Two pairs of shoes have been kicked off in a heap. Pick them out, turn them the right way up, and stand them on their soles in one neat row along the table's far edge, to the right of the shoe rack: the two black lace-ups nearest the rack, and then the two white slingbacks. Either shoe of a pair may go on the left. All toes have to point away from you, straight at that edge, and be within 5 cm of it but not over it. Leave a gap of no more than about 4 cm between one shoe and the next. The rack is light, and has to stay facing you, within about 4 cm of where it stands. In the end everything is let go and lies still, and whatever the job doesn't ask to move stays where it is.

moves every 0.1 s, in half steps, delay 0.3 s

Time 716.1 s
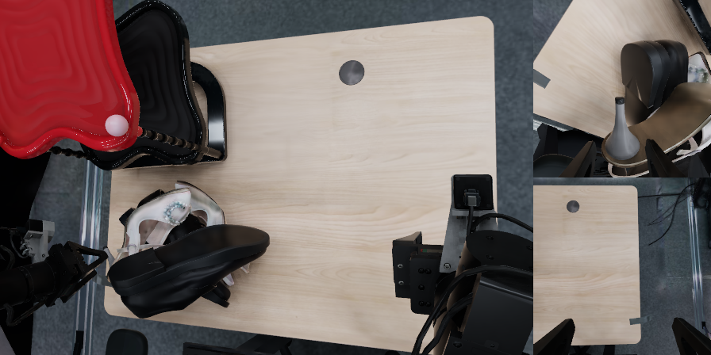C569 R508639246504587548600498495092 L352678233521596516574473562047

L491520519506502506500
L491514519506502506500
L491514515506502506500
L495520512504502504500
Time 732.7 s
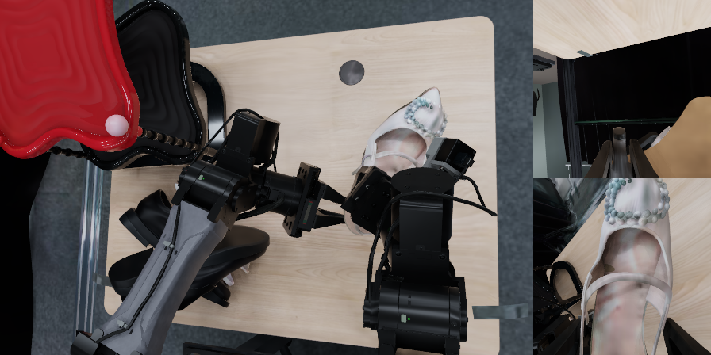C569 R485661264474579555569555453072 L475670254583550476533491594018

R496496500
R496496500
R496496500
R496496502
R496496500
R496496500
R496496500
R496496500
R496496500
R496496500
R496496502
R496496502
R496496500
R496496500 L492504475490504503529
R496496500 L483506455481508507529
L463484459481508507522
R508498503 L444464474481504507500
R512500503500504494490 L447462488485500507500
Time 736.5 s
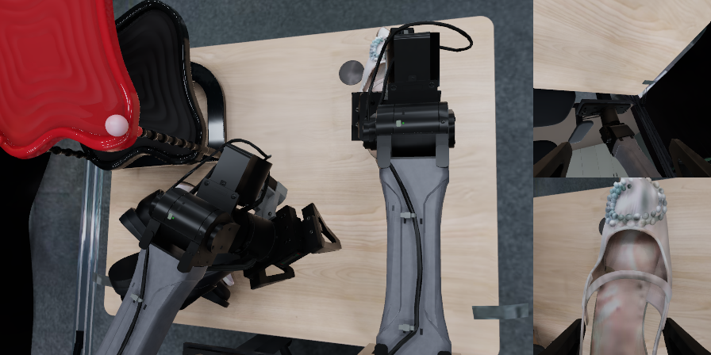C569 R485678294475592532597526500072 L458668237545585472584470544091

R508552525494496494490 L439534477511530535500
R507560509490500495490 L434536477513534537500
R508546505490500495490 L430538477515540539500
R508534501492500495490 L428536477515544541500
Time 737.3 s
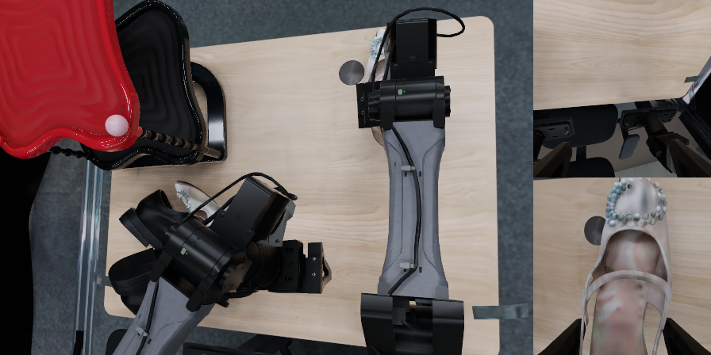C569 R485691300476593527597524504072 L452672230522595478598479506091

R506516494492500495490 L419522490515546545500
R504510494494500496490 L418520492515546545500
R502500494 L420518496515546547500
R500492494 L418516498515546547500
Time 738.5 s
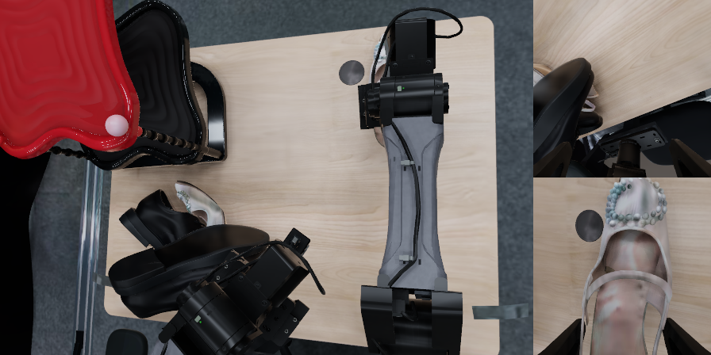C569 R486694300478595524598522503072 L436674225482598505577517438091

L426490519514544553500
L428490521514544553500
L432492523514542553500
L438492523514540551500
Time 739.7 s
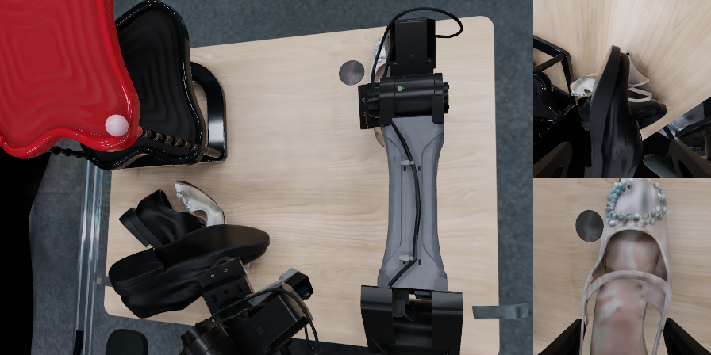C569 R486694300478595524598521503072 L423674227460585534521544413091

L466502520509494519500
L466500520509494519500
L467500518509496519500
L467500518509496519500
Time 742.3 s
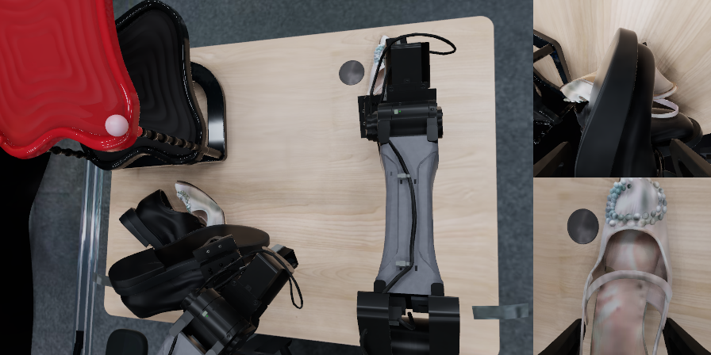C569 R485701300481593532598519505072 L412688235452581534518547414091

R502516504 L503504514506504494500
R502514502 L499504512506502494500
R502510502 L497504510506502496500
R500506502 L495502510506500496500
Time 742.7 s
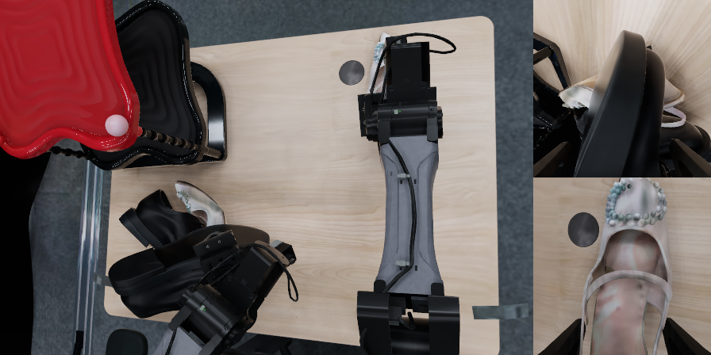C569 R485701300481592533598519505072 L410691236452581534518547414091

R500504502 L499498512506502496500
R500506500 L503494512508502495500
R498506498 L507492513508504495500
R498506498 L509492513508504495500
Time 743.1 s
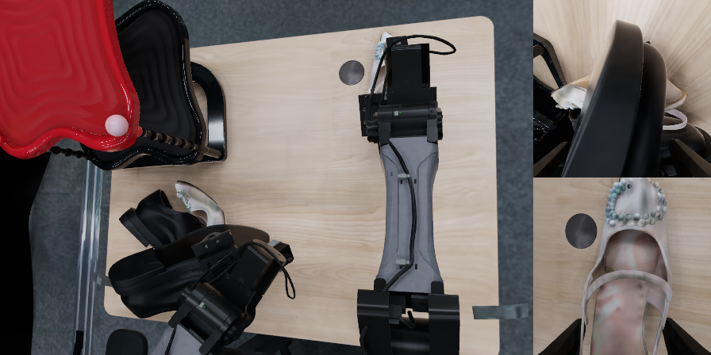C569 R486702301481592534598518505072 L408693236451581533519546413091

R498506498 L509490513508504495500
R500506498 L507490513508502495500
R500506498 L507490511506502494500
R500506498 L506494506
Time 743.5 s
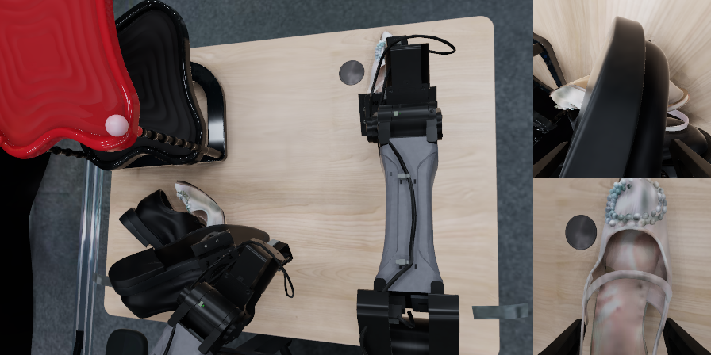C569 R486702301481592534598518505072 L408693236451581533519547413091

R500506498 L504496504
R500506498
R500506498
R500504498
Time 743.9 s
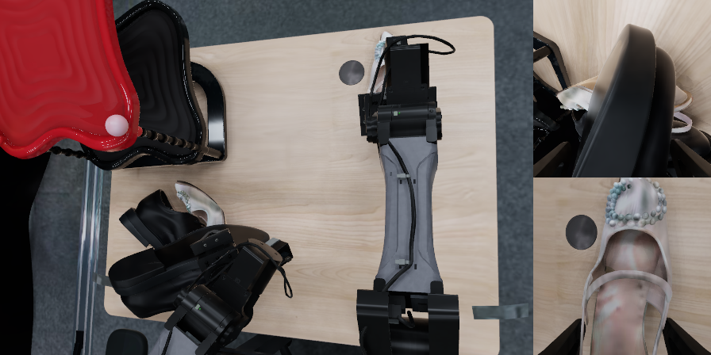C569 R485702301481592534598518505072 L409692237453581536518548414091

R500504498
R500504498
R500504498
R500504498498500500520 L502498500500500500460
R500504498498500500520 L502498502502500500460
R500502498500500500518 L502498502502500500460
R500502498 L500498502502500500460
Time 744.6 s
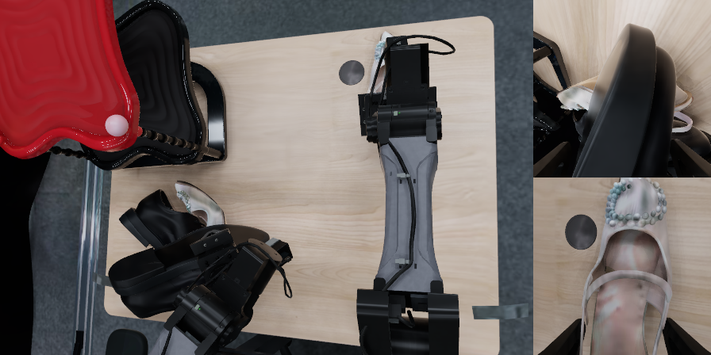C569 R485702301481592534598518505073 L409692237453581536518548414081

R500504496 L500498502502500500460
R500504494 L500498502502500500460
R500504494
hold
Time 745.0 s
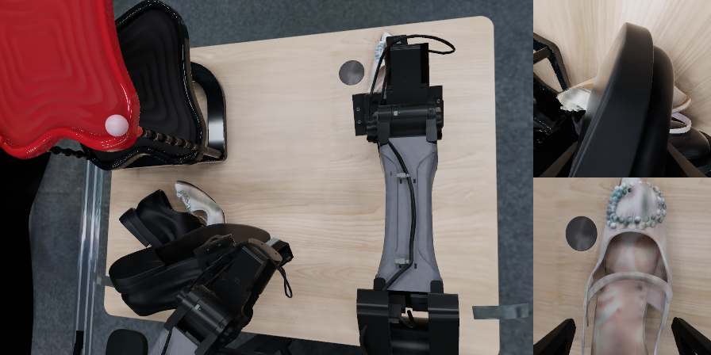C569 R485702301481592535598518505091 L409692237454581536519548414068

hold
hold
hold
hold
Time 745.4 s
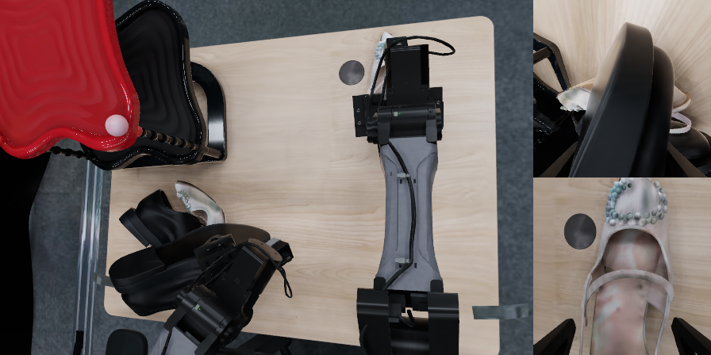C569 R485702301481592534598518505091 L409692237454581536519548414068

hold
R503472482492498501500 L489468485491500507490
R505450462486496501500 L480438470483500513490
R508420450484496503500 L497410480490494499490
R510394449488496503500 L515396493499490484490
R505372456498494506500 L530424504502486476490
R503358466505494508500 L535458509498484474490
R502354474509494511500 L539486513494482475490
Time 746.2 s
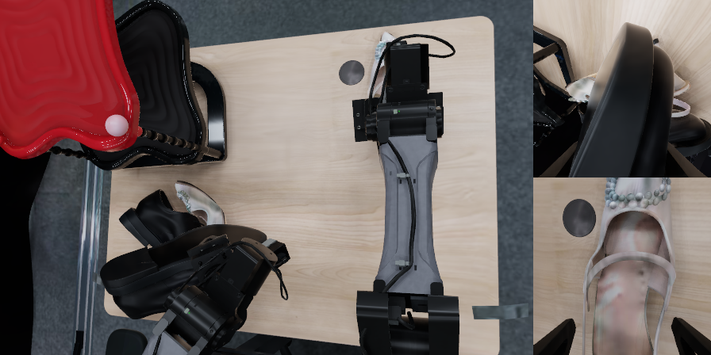C569 R485701297481594527598518504091 L410684238455582535520547414068

R504388478507496511500 L526500506491484483490
R515406457503498516500 L535500515492484479490
R527414436500502522500 L542496523496482474490
R531414434500502522500 L546492529498482472490
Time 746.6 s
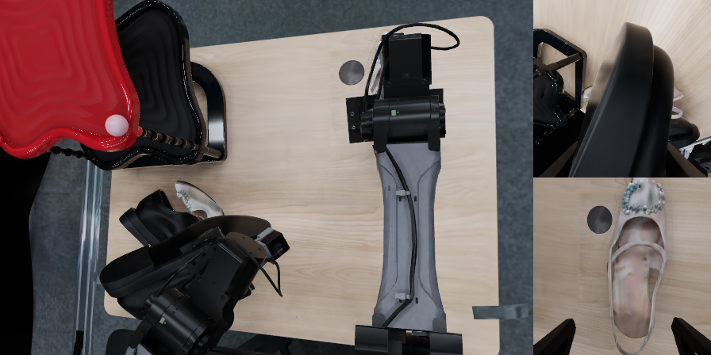C569 R485685295479593529598520506091 L417676241466587536533547418068

R532414424502504526500 L550496530498482470490
R526420418504504528500 L552498530498480468490
R525428410502506532500 L556496534499480466490
R523426407503508534460 L561494539499480464490
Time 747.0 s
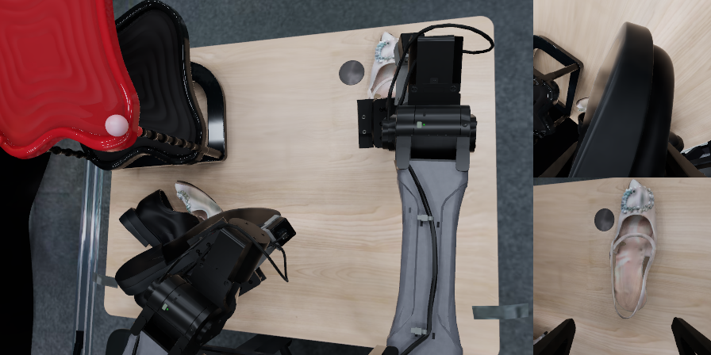C569 R490676290473591531596528503091 L422675244473591533544542420068

R519424407507508535460 L563494541499480462490
R513426405509508537468 L565496539497480462490
R507428402511510537488 L567496541497480462490
R505432404513510537494 L571494541497480460490
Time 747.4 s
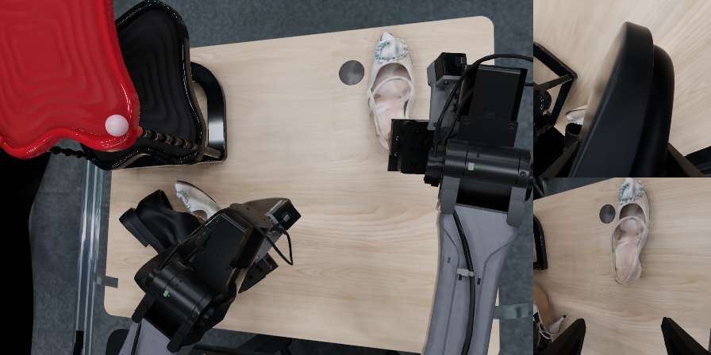C569 R497668279464587534592540497062 L428675247483594531556534425068

R499436410516510533500 L569492541497482460490
R498436416520512534500 L577490548495480454490
R496436417526516532500 L586488553494478449490
R499444430526520528500 L596484559492476443490
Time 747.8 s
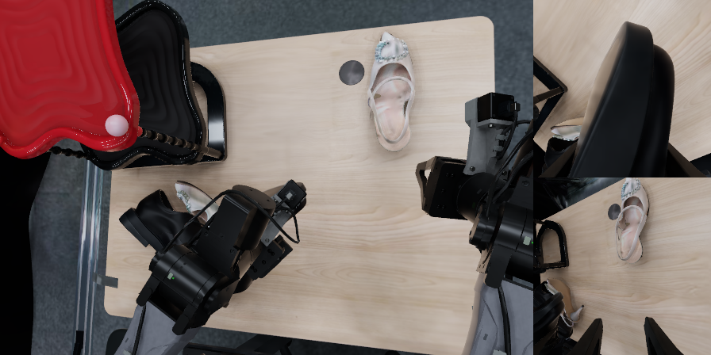C569 R501662268456580541585552491040 L435675251493596529566526430068

R500452444526522522500 L602482560490476441490
R480476466519512515500 L604478560489478437490
R465498481511504513500 L604476560487478437490
R468498494509498509500 L606472558485480435490
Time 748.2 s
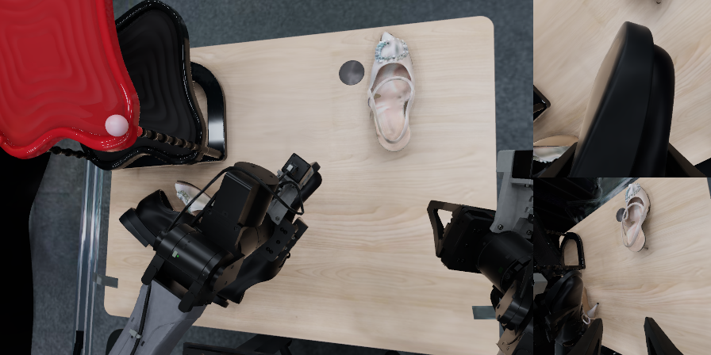C569 R504656254452569554575564485040 L445674258509596527578509438068

R480486501510498507500 L606468558485482435490
R486474503512498505500 L606464556483484433490
R486472501512498503500 L606460556481484432490
R486472499512498503500 L606454556479486430490
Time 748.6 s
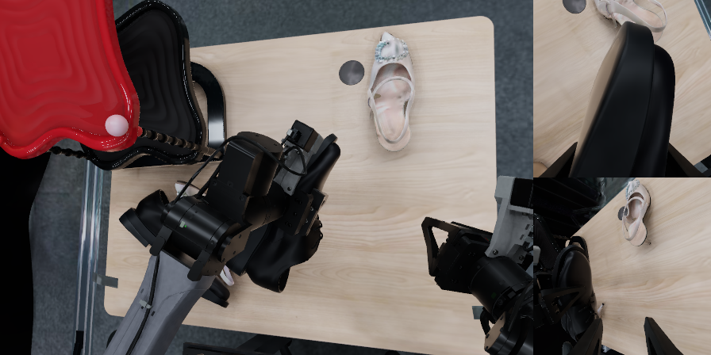C569 R502659250451566557572568482040 L454673265525594524585491447068

R486474499510496503500 L606452556477488430490
R488478497508496503500 L602446554475492428490
R492488499504498502500 L601442550475494428490
R496492500 L595440547473498428490
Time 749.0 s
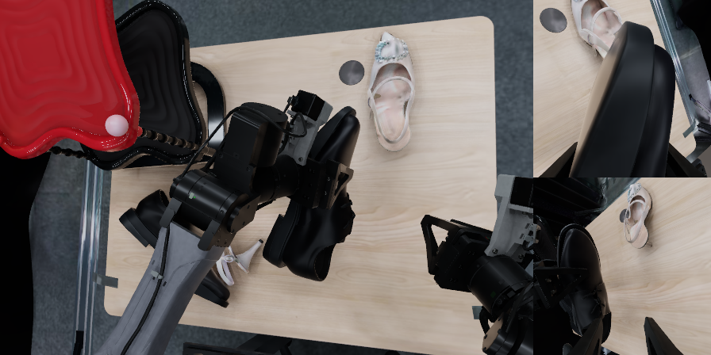C569 R502658251451565558571568484040 L466670274545587521585465460068

R498494500 L589438541475500432490
R498496500 L574444530480504442490
L564446525482506447490
L559446522482508449490
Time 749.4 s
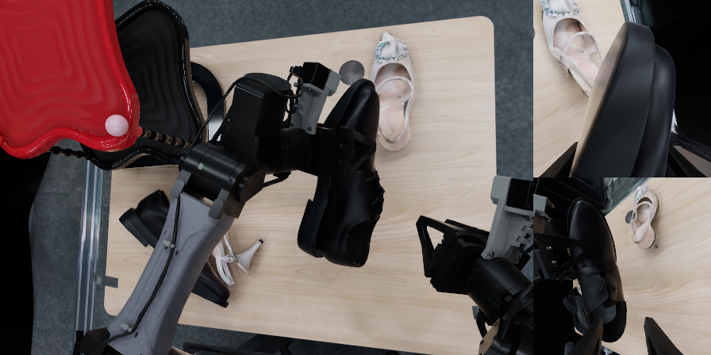C569 R501656251450563559571569486040 L476668281562576517577443472068

L556446524484510451490
L549450518487510457490
L545452513489512459490
L541454509489512459490
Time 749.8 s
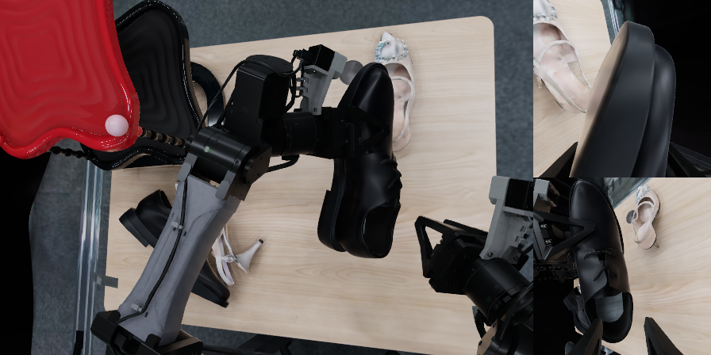C569 R500656251450563559571570486040 L481665285572568513569431480068

L543452513489512459490
L539454513489512461490
L535458515493512463490
L529460512495512466490
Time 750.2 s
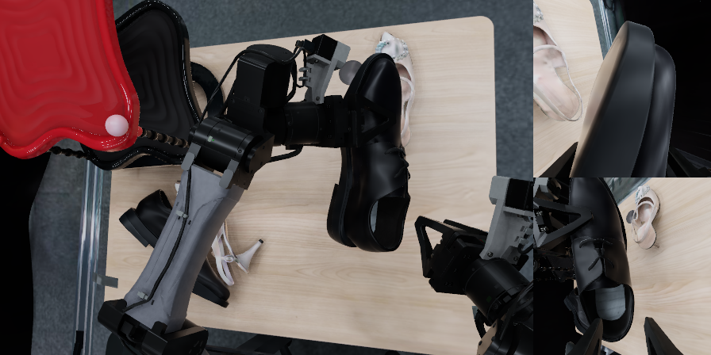C569 R500656251450563559570570486040 L484664287577563511564425483068

L525460508496512470490
L526462504498512472490
L528462502498514472490
L528462500498514472490
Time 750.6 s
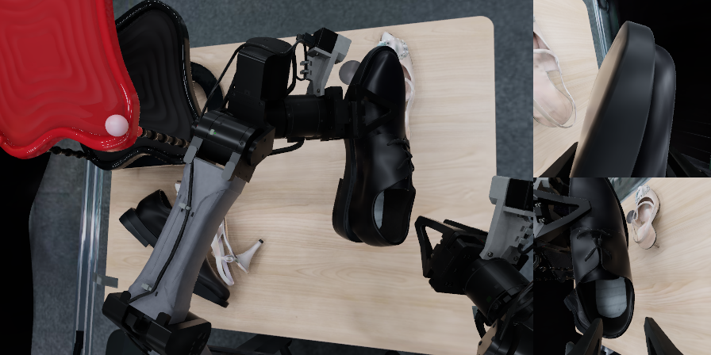C569 R500656251450563559570570486040 L485663290580559510560421486068

L528462498498514474490
L526464500498514474490
L524466498498512476490
L519472491497512480490
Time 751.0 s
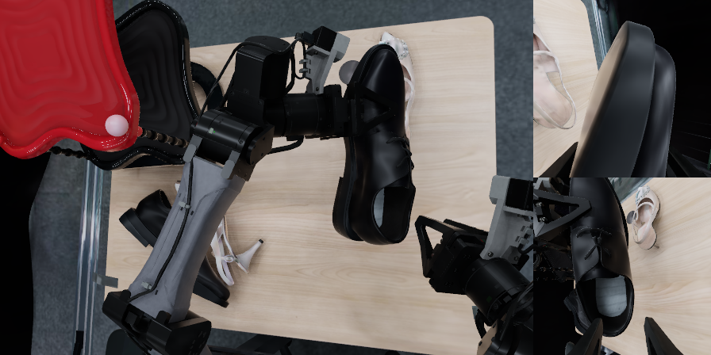C569 R500655251450563560571570486040 L485663290581558511559421487068

L515476487497512484490
L511482485497510488490
L509488487497508492490
L505494490496504496490
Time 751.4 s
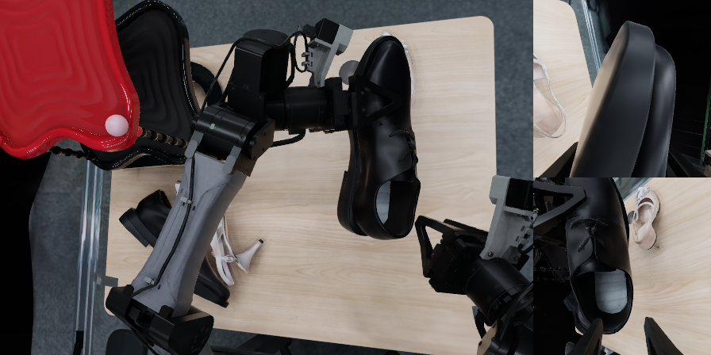C569 R500655251450563560571570486040 L487661292584553509554417485068

L500498494
hold
hold
hold
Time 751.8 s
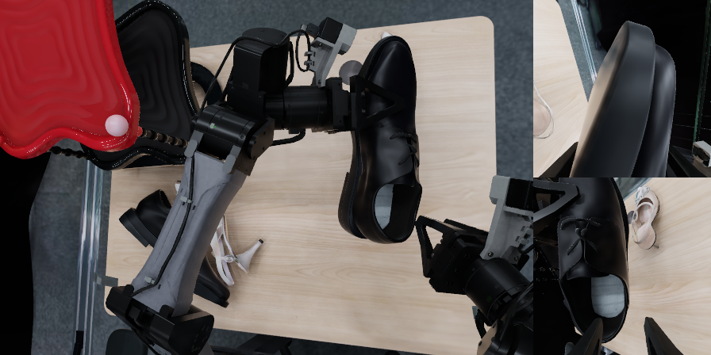C569 R500656251450563560571569486040 L488659291587549506549414484068

R505516520502504506500
R509532541503508510500
R509534543505508510500
R499546542501506508500
R489548541500504506500
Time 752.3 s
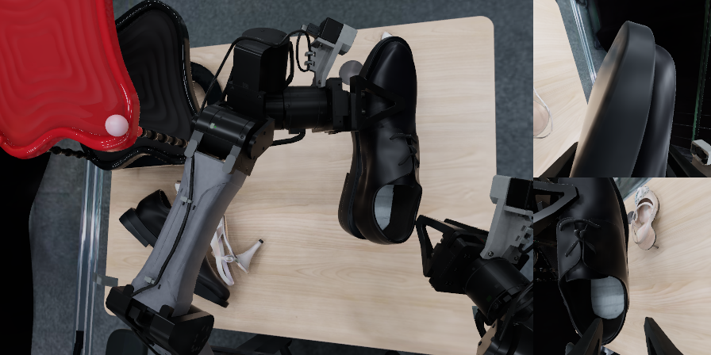C569 R501655251450562560570570486040 L489658290587549506549414484068

R490542533
R494544530
R496546528
R492548525
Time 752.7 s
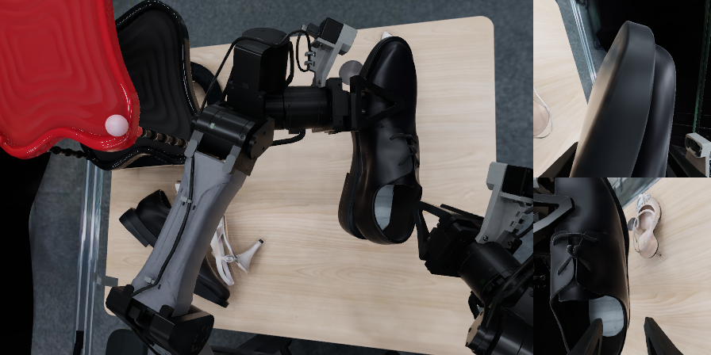C569 R499658256450560563569571486040 L489658290587549506549414484068

R492546523494502502500
R495540520496500502500
R493536514
R491536509496498504500
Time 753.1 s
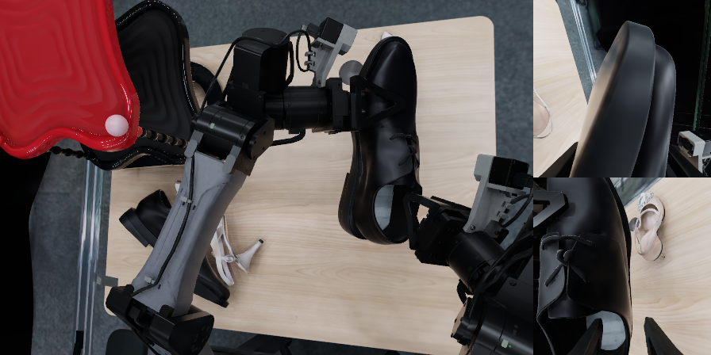C569 R496661259450560563568572486040 L489658290587549506549414485068

R487536507496498506500
R489532507
R494532506
R498528506
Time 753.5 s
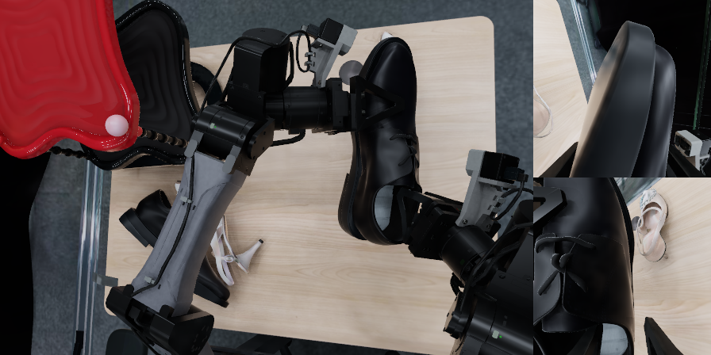C569 R495662260449560562568572487040 L488659290587549505549414485068

R500528504
R500526504
R500528504
R500522504
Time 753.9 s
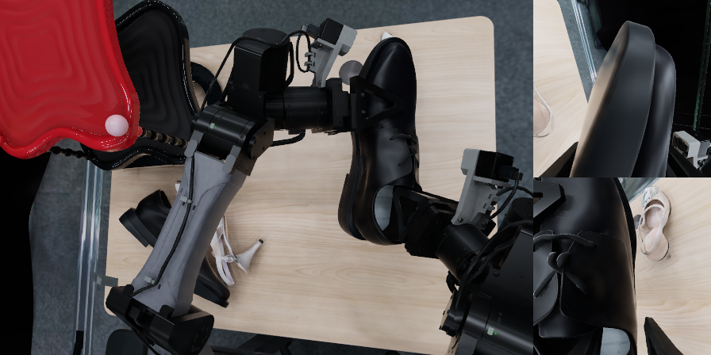C569 R493663260448559562568572487040 L488659290587549505549414485068

R500514504
R500506502
R500502502
hold
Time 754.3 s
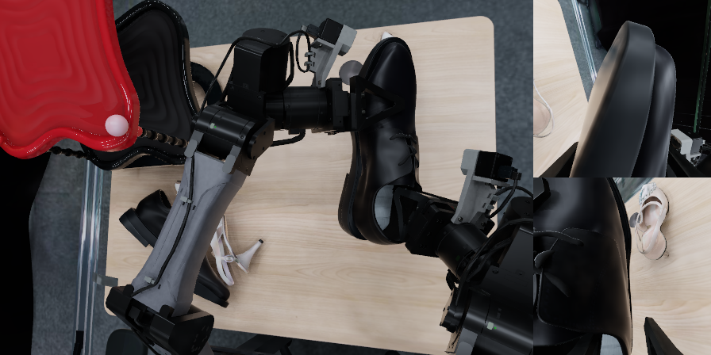C569 R493665261448560561567573486040 L488659290587549506549414485068

hold
hold
hold
hold
